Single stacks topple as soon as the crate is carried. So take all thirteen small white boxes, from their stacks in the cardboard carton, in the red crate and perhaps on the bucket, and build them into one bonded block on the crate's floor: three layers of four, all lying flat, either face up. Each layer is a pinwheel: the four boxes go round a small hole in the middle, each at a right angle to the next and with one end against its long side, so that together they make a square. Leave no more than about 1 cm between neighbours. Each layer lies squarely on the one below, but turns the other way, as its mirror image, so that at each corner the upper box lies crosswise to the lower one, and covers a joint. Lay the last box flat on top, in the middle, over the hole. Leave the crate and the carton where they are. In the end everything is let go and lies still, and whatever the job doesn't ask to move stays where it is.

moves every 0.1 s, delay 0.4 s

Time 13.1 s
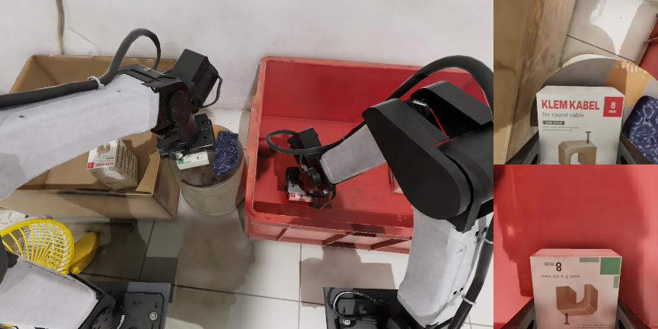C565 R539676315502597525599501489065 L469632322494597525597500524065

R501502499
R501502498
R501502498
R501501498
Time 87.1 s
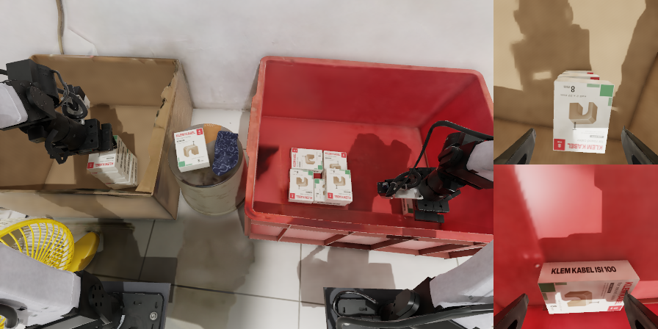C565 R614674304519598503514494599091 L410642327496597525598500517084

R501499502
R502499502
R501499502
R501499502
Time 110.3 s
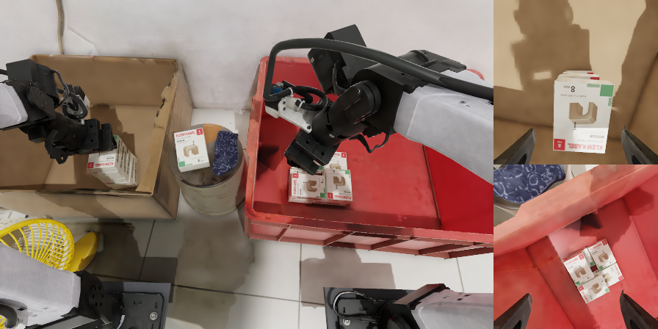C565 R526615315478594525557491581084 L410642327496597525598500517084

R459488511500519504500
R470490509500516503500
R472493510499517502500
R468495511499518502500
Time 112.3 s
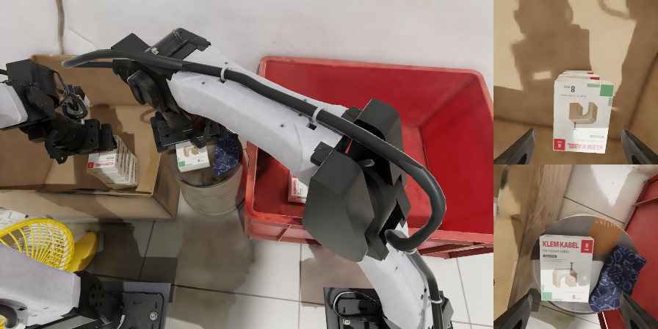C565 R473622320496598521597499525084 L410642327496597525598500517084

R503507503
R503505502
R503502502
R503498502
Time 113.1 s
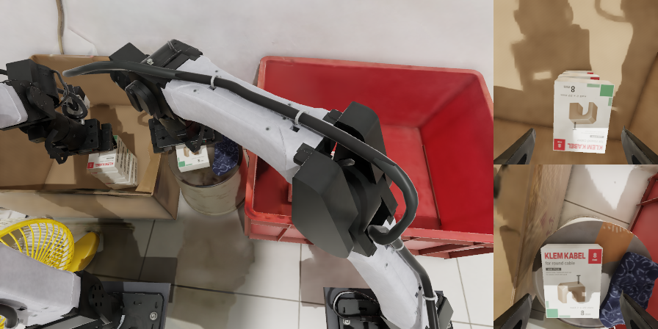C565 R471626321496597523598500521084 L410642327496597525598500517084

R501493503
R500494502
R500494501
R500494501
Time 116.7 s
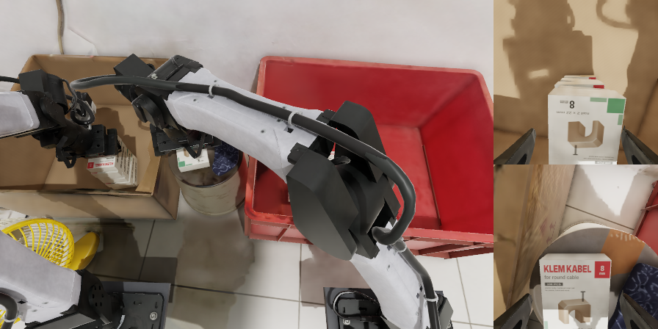C565 R470631323494596527598501521084 L410649328495597526599501515084

R502511497 L502501500
R502510498
R502509499
R502508499
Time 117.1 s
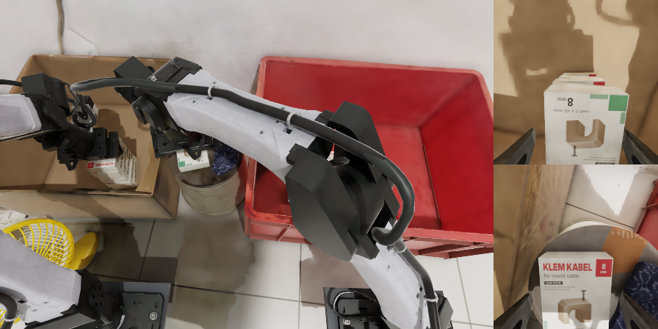C565 R470631322494596526598500521084 L410650327496597525599501515084

R502506499
R501502500
hold
hold
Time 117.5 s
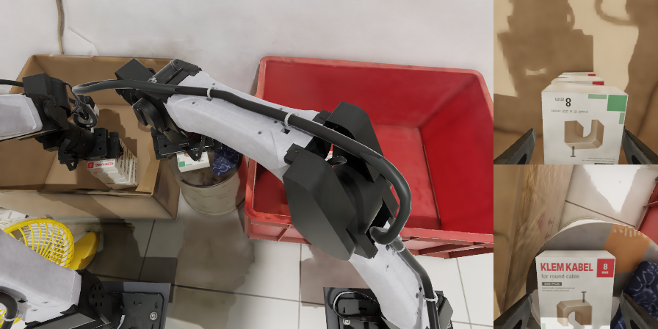C565 R470633322495597525598500521084 L411651327496597524599500514084

hold
R500499501501500500470 L500500500500500500470
R500499501501500500470 L500500500500500500470
R500500501501500500486 L500500500500500500486
R500499501501500500490 L499500500500500500489
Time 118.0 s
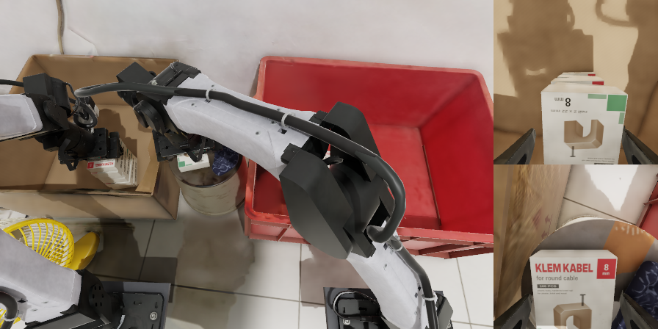C565 R470634321496597524598499521084 L411651327496597524599500514084

R500499501501500500490 L499500500500500500489
R500499501501500500490 L499500500500500500489
R499490502502500502490 L499493503502500501490
R498480503504500503490 L498486506504500501490
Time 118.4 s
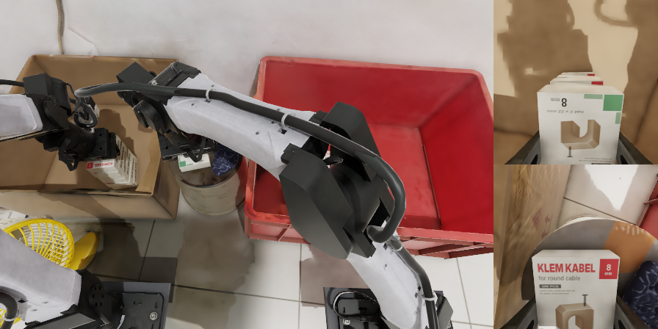C565 R470634321496597524598499521065 L411651327496597524599500514065

R498468502504500503490 L498475506504500502490
R499456502504500504490 L498463506505500502490
R508436505505502505490 L500450507506499502490
R516419510507504507490 L501441512508499502490
R510425512508503508490 L499451516509499503490
R517429517510504510490 L504452515508498503490
R527439517508505508490 L510452510506497502490
R538449514506504505490 L515446509506497502490
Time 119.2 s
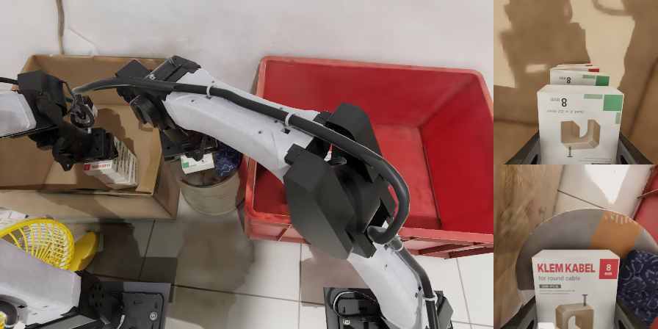C565 R473630319500598520598495521065 L412645324497598521599500514065

R540455512505504503490 L515442512509496503490
R540462509505502503490 L517444511509495503490
R539466508504501502490 L519447508507494503490
R539468509505501503490 L521450506507494502490
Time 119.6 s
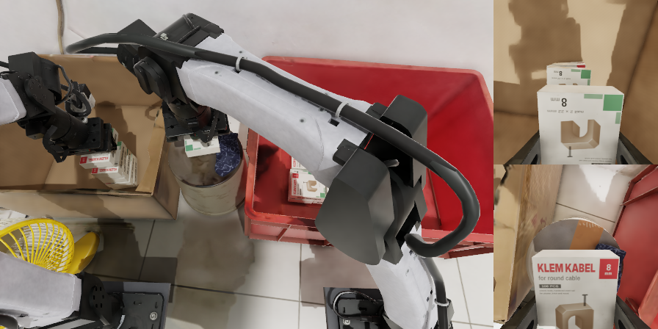C565 R479616322496597525599499516065 L416636324498598522599499513065

R539469510505501503490 L522452506508493502490
R539472509505500503490 L519457505507493502490
R538475509505500503490 L516462506507494502490
R538480508505500503490 L514467506506494502490
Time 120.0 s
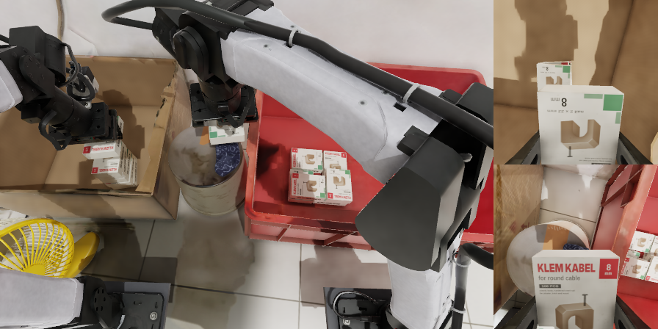C565 R492610325498597525599499510065 L425625324498597522599499513065

R538483508505500503490 L514468504506494502490
R537487507504500503490 L515469504506494502490
R536489507504499503490 L515470505506494502490
R534494507504499503490 L516471505506495502490
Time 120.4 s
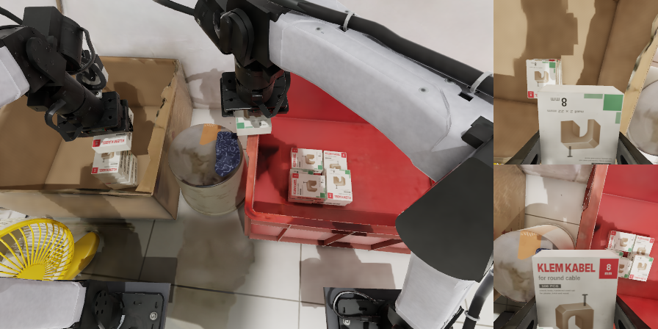C565 R505608328500596526600498506065 L433618324498597523599499514065

R532498507504499503490 L516472505506495502490
R529503506504499503490 L517475504506495502490
R527506505503499502490 L517477504505494502490
R524509504503499502490 L517480504505494502490
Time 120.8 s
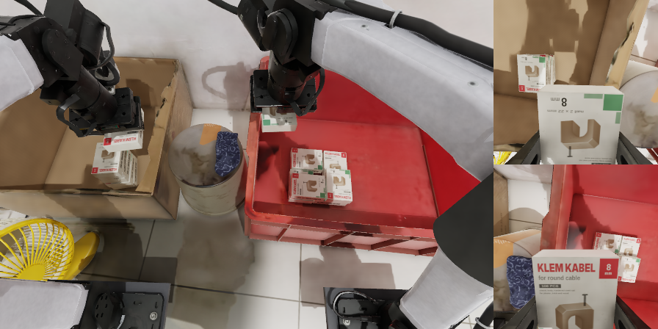C565 R517610331501596527600498502065 L440615323497598521599499516065

R521511505503499502490 L516482505505494502490
R518512505503500502490 L516487504504494502490
R517513505502500502490 L516490504503494502490
R515517504 L517493504502494502490
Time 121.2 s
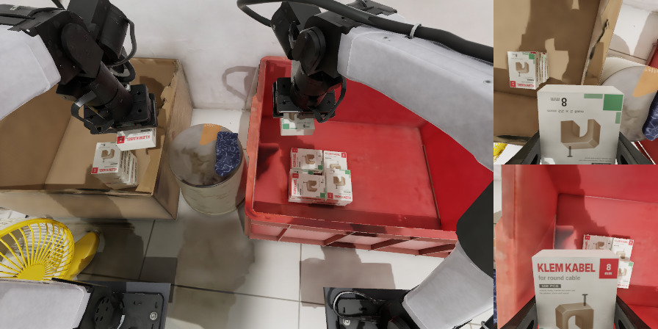C565 R527618333502596527600498499065 L448612322497598522599500516065

R514522504501500502490 L516494504502495502490
R512527502500500501490 L516495504503495502490
R510531502499501501490 L516496505504495501490
R509535501 L515499505504495501490
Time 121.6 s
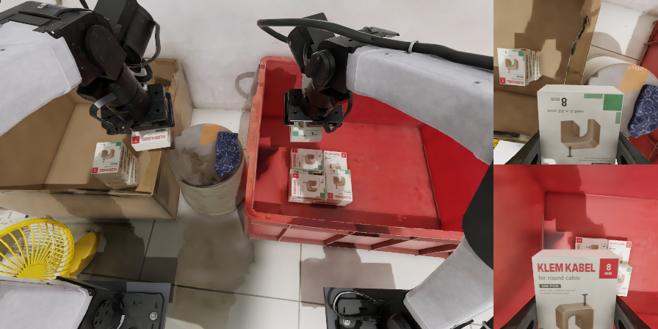C565 R534627335503596527600498497065 L455612322496598522598500518065

R509536500499501500490 L515501506505495501490
R508535500499502500490 L513505505504495502490
R507535501 L511509503503495502490
R506533502500502500490 L508513501501495503490
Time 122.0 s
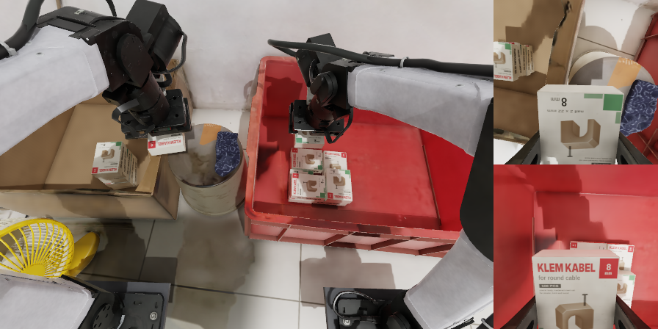C565 R537637336503596528600499494065 L462614321496598520598500519065

R505529501500503500490 L505513500501495503490
R505523501 L503511500501495503490
R504517502 L499511500502496503490
R504513503 L497511501502496503490
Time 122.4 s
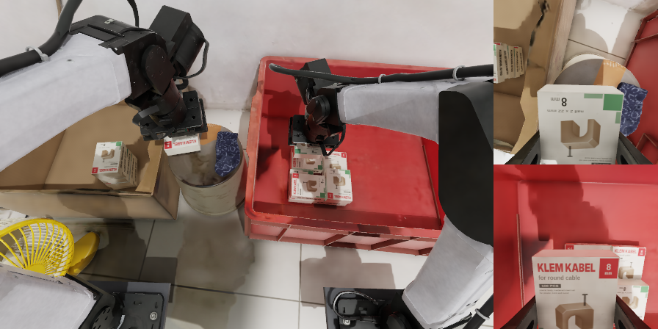C565 R539650336503596528600499493065 L468617322496597523598499520065

R504510503 L495511501501497503490
R504509503 L495509501501497503490
R504508503 L495508501502498503490
R504507503 L495507501502498502490
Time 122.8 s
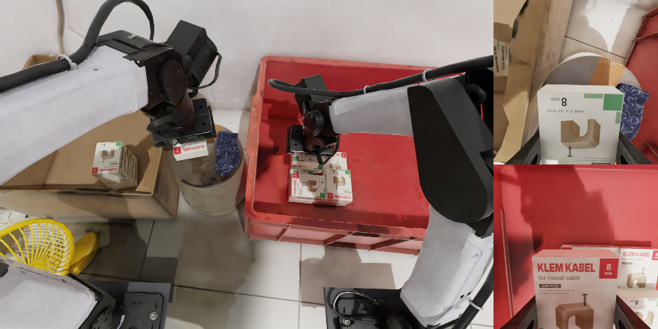C565 R539659335504596527600499492065 L471621321496597523598499522065

R504507503 L495507501501498503490
R503506503 L495506501501498503490
R504504503 L495504502501498502490
R504501503 L495501502501498502490
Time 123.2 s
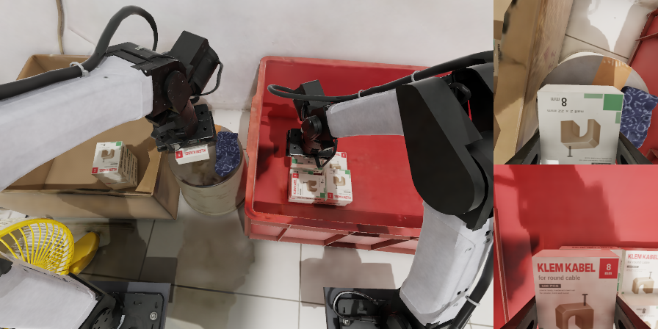C565 R539662335504596527600499491065 L471625321496597523597499522065

R504499503 L495499502502498502490
R503499504 L495499502502498502490
R503498504 L495499502502498502490
R503498503 L495498502502498502490
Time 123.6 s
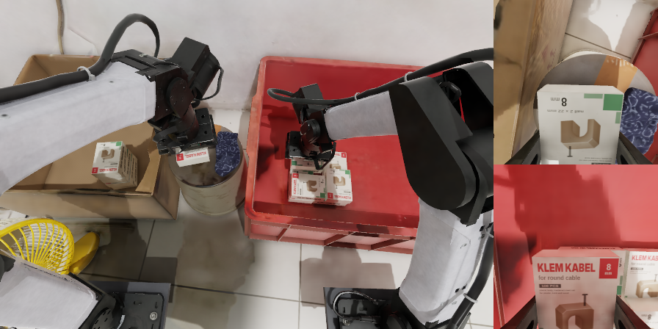C565 R539665335504596527600499491065 L471627321495597522597500522065

R502499503 L496498502502498502490
R501499503 L496498502
R500499502 L498498501
R499499502 L499498501
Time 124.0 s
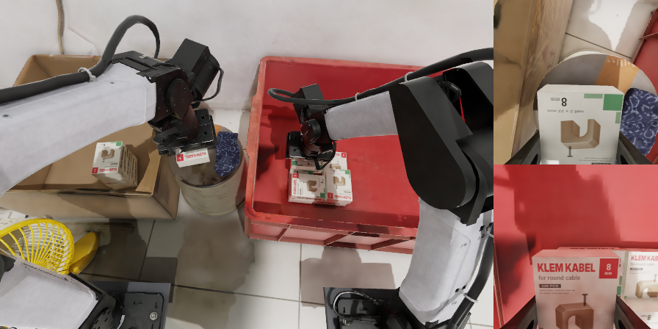C565 R540665335504596527600499491065 L470628321495597522597500522065

R499499502
R500499502
R499499502
R499499502
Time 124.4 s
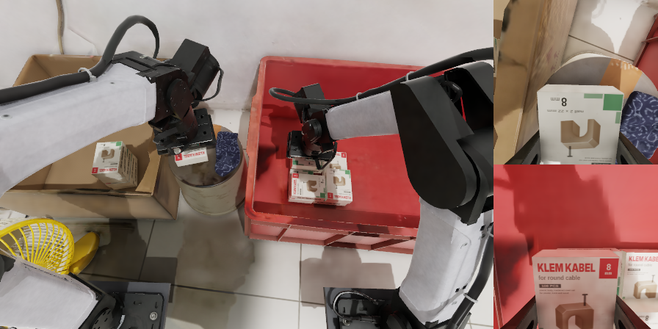C565 R540665335504596527600498490065 L469628321493597523597501524065

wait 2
R499499502
R499499501
R499499502
R500506501 L500503500
R500512501 L501507500
R501516499 L500509499
R502516497 L500509498
R502511497 L500507498
R502507495498500499490 L500509498
